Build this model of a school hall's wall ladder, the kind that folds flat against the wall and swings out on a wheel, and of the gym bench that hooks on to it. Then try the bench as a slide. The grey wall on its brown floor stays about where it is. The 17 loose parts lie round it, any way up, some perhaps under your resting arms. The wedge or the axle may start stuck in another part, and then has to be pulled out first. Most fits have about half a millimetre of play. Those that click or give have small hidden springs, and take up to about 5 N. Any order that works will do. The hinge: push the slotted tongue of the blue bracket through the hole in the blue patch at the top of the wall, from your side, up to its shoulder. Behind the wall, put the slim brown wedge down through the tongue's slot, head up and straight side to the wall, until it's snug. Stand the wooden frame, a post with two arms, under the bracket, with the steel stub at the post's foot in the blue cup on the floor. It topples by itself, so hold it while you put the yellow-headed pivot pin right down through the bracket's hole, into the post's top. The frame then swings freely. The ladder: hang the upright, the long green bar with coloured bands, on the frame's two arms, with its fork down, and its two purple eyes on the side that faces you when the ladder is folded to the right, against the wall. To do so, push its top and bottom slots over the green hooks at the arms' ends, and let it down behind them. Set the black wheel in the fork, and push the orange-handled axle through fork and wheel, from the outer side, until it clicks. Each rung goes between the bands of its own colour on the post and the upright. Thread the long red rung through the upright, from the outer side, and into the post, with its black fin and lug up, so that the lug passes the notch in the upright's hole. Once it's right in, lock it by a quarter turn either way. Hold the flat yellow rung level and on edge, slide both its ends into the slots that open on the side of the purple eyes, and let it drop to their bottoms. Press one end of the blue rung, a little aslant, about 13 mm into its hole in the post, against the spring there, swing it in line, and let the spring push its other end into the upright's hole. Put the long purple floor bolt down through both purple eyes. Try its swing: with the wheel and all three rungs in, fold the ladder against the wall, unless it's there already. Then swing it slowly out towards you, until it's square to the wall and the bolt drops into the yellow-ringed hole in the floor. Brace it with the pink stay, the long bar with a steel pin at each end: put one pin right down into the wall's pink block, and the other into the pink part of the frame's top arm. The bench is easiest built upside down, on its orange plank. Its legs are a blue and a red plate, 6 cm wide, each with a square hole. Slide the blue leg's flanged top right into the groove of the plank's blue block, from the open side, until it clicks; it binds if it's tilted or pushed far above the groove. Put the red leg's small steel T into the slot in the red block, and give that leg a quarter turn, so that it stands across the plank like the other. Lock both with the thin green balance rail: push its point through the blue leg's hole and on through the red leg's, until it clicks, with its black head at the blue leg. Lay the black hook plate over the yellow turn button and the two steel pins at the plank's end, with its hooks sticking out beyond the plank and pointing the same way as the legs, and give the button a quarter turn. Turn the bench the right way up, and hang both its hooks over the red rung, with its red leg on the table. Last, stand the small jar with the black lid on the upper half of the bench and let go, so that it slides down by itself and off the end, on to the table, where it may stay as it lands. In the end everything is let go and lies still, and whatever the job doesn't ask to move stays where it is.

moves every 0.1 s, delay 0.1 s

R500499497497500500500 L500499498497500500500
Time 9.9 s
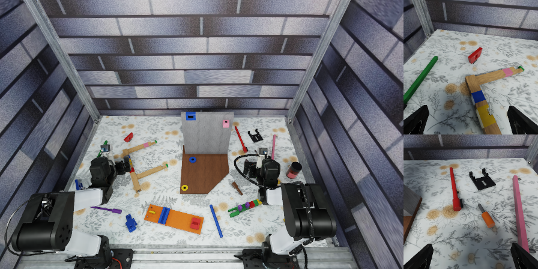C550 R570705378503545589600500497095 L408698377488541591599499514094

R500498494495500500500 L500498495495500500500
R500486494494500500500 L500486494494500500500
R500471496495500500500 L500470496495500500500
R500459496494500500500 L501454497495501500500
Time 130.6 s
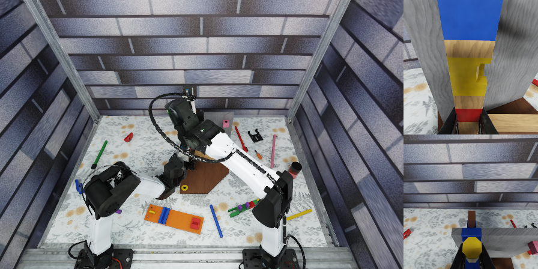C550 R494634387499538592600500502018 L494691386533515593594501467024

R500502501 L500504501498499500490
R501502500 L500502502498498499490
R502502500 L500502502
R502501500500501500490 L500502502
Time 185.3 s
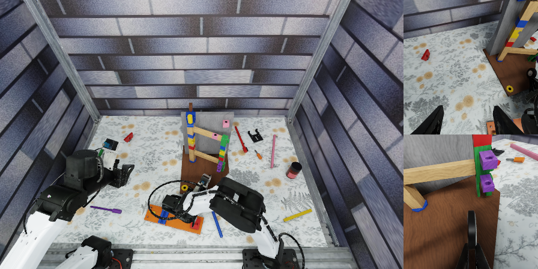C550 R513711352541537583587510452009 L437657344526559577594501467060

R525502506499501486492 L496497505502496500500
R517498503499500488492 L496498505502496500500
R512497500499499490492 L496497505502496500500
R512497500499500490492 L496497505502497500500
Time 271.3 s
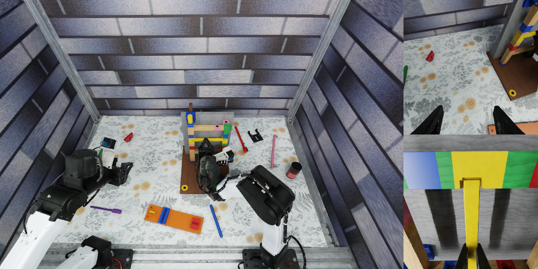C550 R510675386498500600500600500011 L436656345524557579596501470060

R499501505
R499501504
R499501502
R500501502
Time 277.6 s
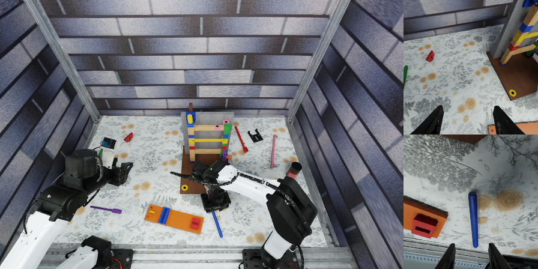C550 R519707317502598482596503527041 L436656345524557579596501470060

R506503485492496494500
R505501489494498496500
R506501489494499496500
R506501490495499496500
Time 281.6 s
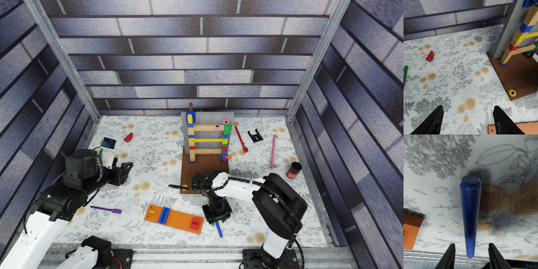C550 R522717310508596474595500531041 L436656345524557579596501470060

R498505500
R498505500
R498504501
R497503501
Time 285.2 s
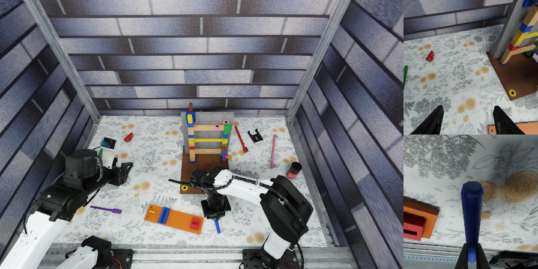C550 R519709314502598482599501517011 L436656345524557579596501470060

R475467560537529520490
R471467563540529524490
R470467562541528528490
R468464561541528530490
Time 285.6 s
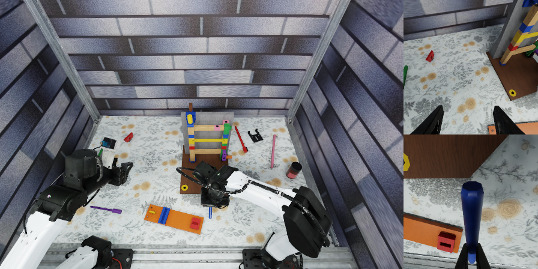C550 R514702328483597516598518494011 L436656345524557579596501470060

R468459560539528534490
R468452560539528537490
R475447561537530540490
R480441561535530541490
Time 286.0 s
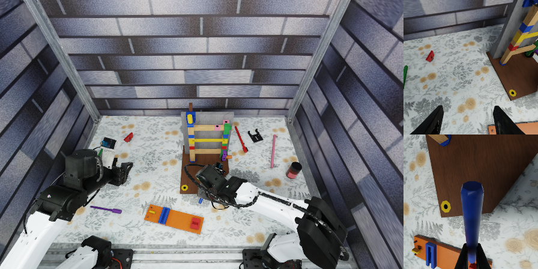C550 R507698340468581549587546481011 L436656345524557579596501470060

R488436561533530543490
R496431562532531543490
R505428561531531543490
R512427561530530542490
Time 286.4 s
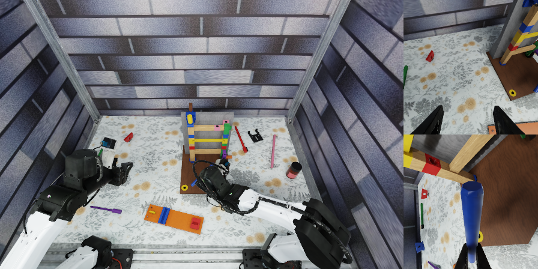C550 R505689353461555574561576476011 L436656345524557579596501470060

R517434557528528539490
R521440553526527536490
R522444547525524532490
R523446542524522530490
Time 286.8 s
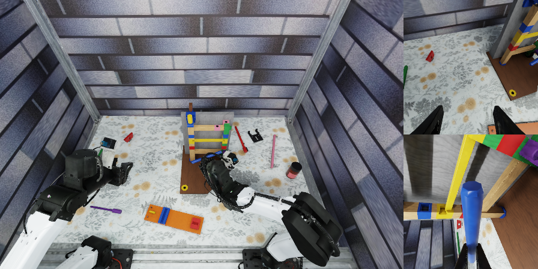C550 R509680369470530591531593480011 L436656345524557579596501470060

R522449537523520527490
R520451533522518524490
R515455529520515520490
R511456526518513518490
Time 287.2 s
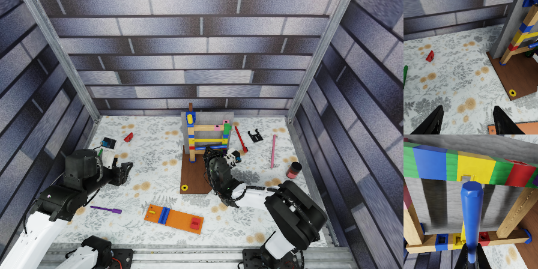C550 R513677378481515597514598487011 L436656345524557579596501470060

R506460519515510515490
R504464513513507512490
R504468509511506509490
R504471507509505507490
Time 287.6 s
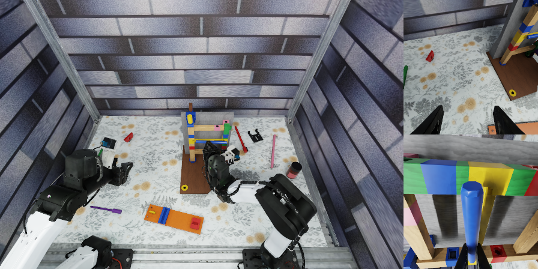C550 R512674382485508599507599493011 L436656345524557579596501470060

R504473507509504507490
R504474506508504506490
R504476506508504506490
R505475505508504506490
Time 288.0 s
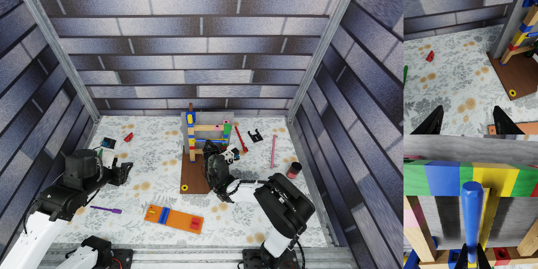C550 R512673382486507599506600494011 L436656345524557579596501470060

R505475505508504506490
R505475505508504506490
R505475505508504506490
R505475505507503506490
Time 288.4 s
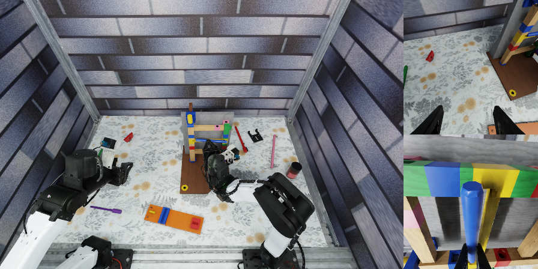C550 R512673383486507599506600494011 L436656345524557579596501470060

R505475505507503506490
R505475504507503506490
R504475504508503506490
R504475504507503505490
R505475504507503505490
R505475504507503505490
R505475504507503505490
R505475504507503505490
R505475504507503505490
R504477503507503505490
R503481502506502504490
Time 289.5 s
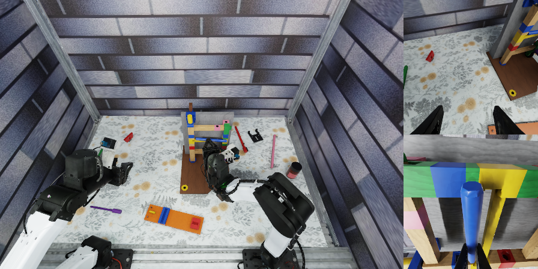C550 R512671383487504599504600496011 L436656345524557579596501470060

R503486501504501503490
R502490500503501502490
R502491500503501501490
R502491500503501501490
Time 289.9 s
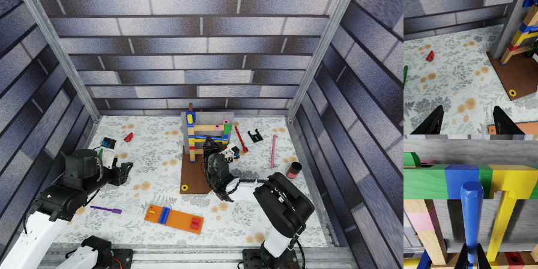C550 R513669383488502599502600498011 L436656345524557579596501470060

R502492500
R501493500
R501494500
R501494500
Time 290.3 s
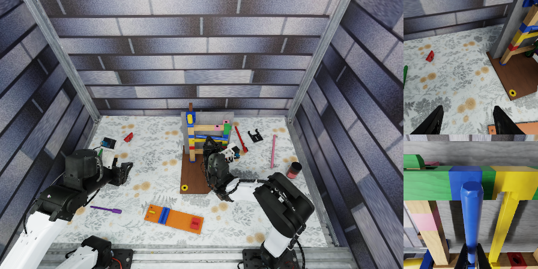C550 R513669383488501599501600499011 L436656345524557579596501470060

R501494500
R499496500501500500490
R497498501500499500490
R497498501
R497498502
R496499502500499500490
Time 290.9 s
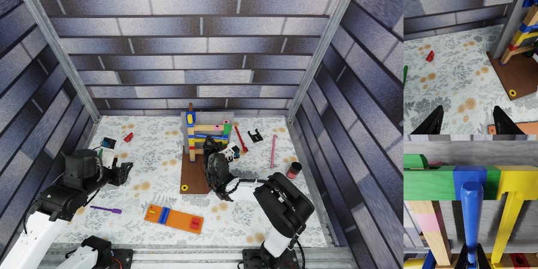C550 R513668384489500599501600500011 L436656345524557579596501470060

R496500502
R496502502500498500490
R495503501
R495503501
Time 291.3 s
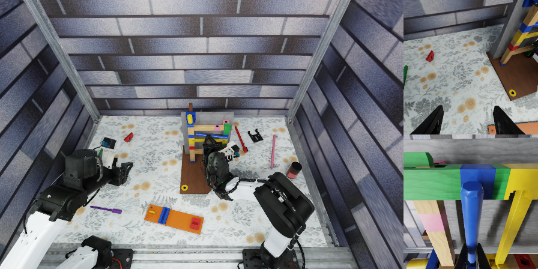C550 R512666384489499599500600501011 L436656345524557579596501470060

R496503502
R495503502
R495504502
R496504501
R496505501
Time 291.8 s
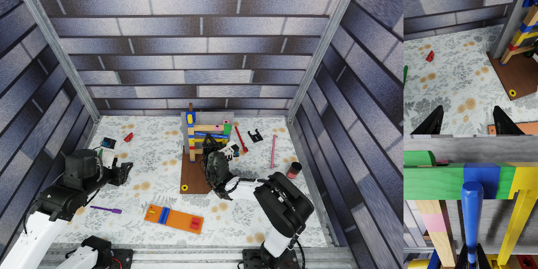C550 R512666384489499599500600501011 L436656345524557579596501470060

R496505501
R496505501
R496505501
R496505501
R497505500
R497503500
R497502499
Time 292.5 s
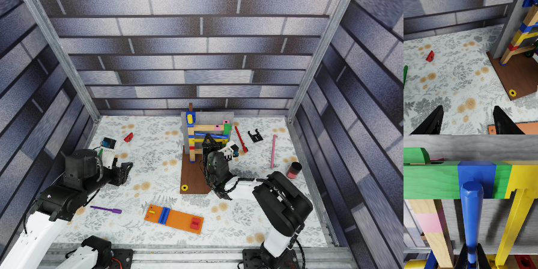C550 R512667385488500599500600500011 L436656345524557579596501470060

R498501499
R498501499
R498501499
R498501499
R498501499
R498501499
R498501500
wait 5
R498502499
R497502498500499500490
R498502499
R499501499
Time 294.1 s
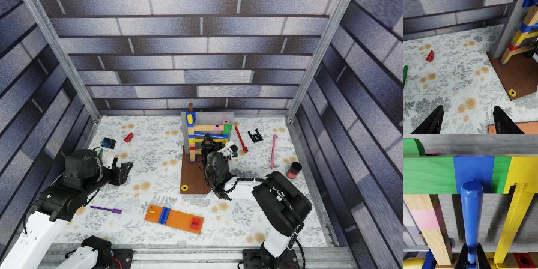C550 R510667385487500599500600500011 L436656345524557579596501470060

R500501499
hold
hold
hold
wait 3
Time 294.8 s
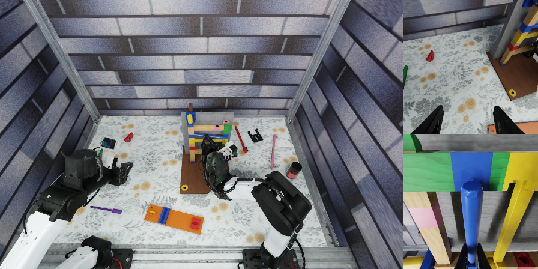C550 R510668384486500599500600500011 L436656345524557579596501470060

hold
hold
hold
R501502499
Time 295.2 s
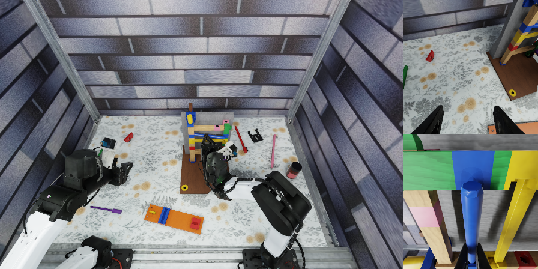C550 R510667384486499599500600501011 L436656345524557579596501470060

R501502499
R501502500
R499502499500499500490
R497501499
R495501499500498500490
R493501499
R493500500500497500490
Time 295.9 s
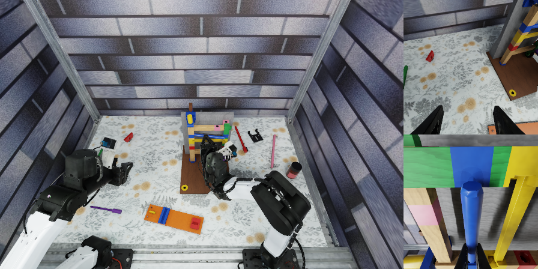C550 R509667384486499599500600501011 L436656345524557579596501470060

R492500500
R490500500500497499490
R488500500500496499490
R487500500500496499490
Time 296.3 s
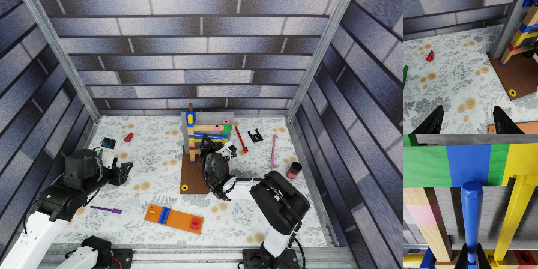C550 R509668384486498599499600502011 L436656345524557579596501470060

R486500500500496499490
R485499500499495499490
R486499500499495499490
R486500500499495499490
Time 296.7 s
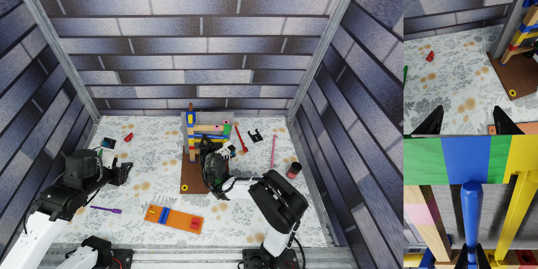C550 R508668385485498599499600502011 L436656345524557579596501470060

R487499500499495499490
R487499500499495499490
R487499499499495499490
R487500499499495499490
R487500499499495499490
R488499500499495499490
R488499500499495499490
R488499499499495499490
R488500499499495499490
R488500500499495499490
R488500500499495499490
R487500499499495499490
R487499499499495499490
R488500500499495499490
R488500500499495499490
R487500499499495499490
R488499499499495499490
R488500499499495499490
R487500499499495499490
R488499500499495499490
R488499500499495499490
R487500499499495499490
R488500500499495499490
R488500500499495499490
R488500499499495499490
R487500499499495499490
R485498499499495499490
R483495499499495498490
R484495499499495498490
R483496499500495499490
R482496498500495499490
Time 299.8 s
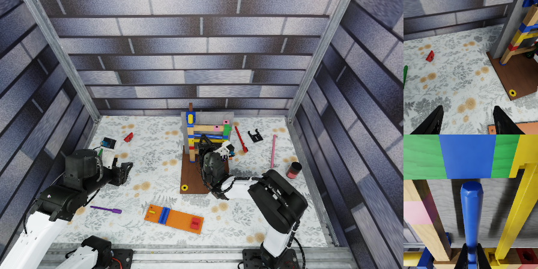C550 R507667385484499599499600501011 L436656345524557579596501470060

R482496498500494499490
R483496498500494499490
R483496498500493499490
R483496498500493499490
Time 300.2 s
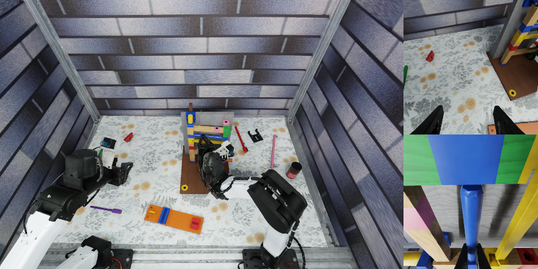C550 R506667385485499599499600501011 L436656345524557579596501470060

R483496499500492499490
R483495499500491499490
R483495499500490499490
R484495500500488499490
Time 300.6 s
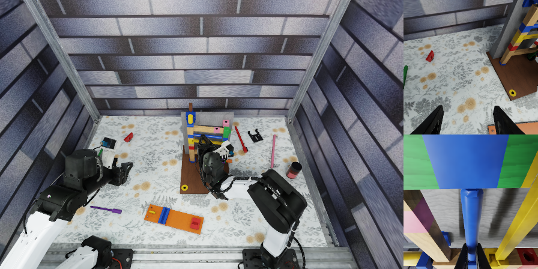C550 R506667385485499599499600501011 L436656345524557579596501470060

R485496500500488499490
R485495500500487499490
R485496499500487499490
R500500500500500500490
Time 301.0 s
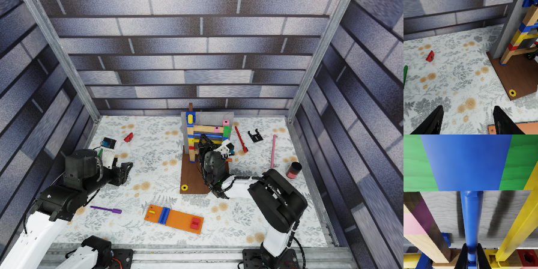C550 R506667386481499598500600501011 L436656345524557579596501470060

R500500500500500500490
hold
hold
hold
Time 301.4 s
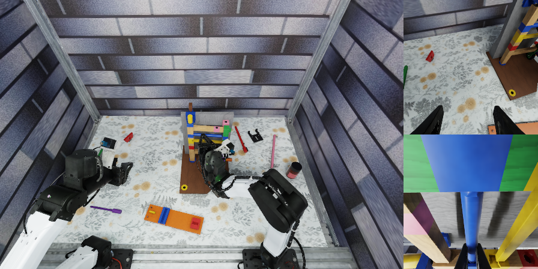C550 R507667386481499598499600501011 L436656345524557579596501470060

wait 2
R499500499499499499490
R499501498499498499490
R502501499
R504501499
R505501499499499499490
R506501499
R507501499
R507501499498500498490
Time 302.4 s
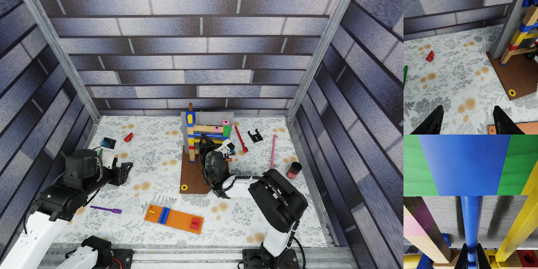C550 R507668386481498598499600502011 L436656345524557579596501470060

R505501498
R504501498
R504501499
R504501499
R504501499
R503501499
R503501498
R503501498
R503501499
R504501499
R504501499
R503501499
R503501498
R503501499
R504501499
R504501499
R503501499
R503501498
R503501498
R504501499
R504501499
R504501499
R503501499
R503501499
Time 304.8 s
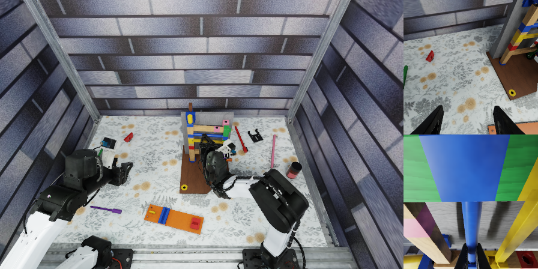C550 R508668386482498598499600501011 L436656345524557579596501470060

R502501499
R502501499
R501501499
R501501499
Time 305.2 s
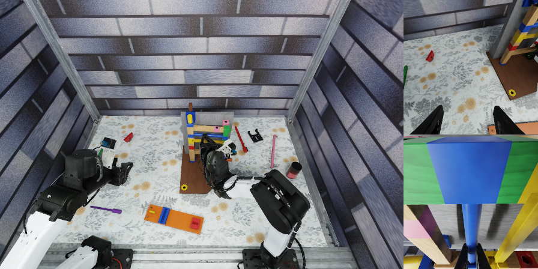C550 R509667386482499598500600501011 L436656345524557579596501470060

hold
hold
R501501499499499499526
R500501499499499499526
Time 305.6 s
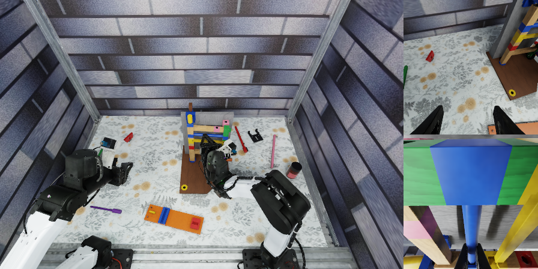C550 R509667386481500598500600501016 L436656345524557579596501470060

R500501499500499499520
R502499499
R503498500
R503497500
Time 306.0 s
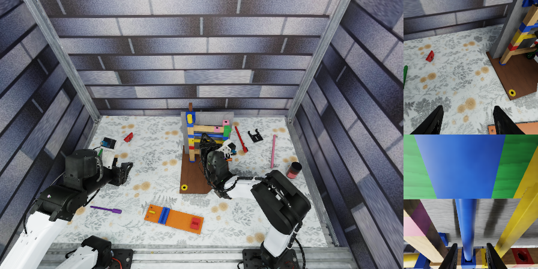C550 R508669385479501598501600499036 L436656345524557579596501470060

R503496501
R504496501
R504496501
R504496501
R504496501
R504496501
R506496494501503501500
R508496487501503501500
R505500476500501498500
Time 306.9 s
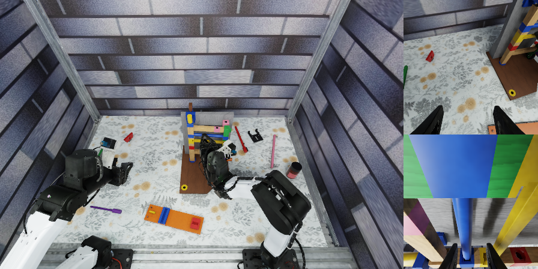C550 R509670384479502598502600498036 L436656345524557579596501470060

R501502470498498494500
R489509464495492485500
R483516463492487476500
R484522464489482466500
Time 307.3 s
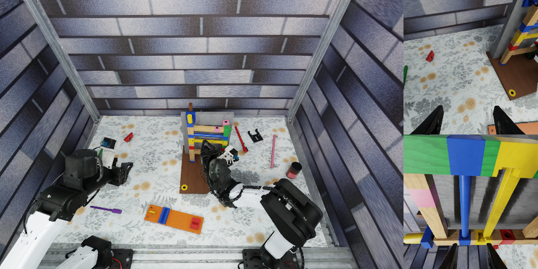C550 R507670374474506596511599497036 L436656345524557579596501470060

R488527465487479458500
R502527471486479454500
R513527475485480452500
R529520485485483454500
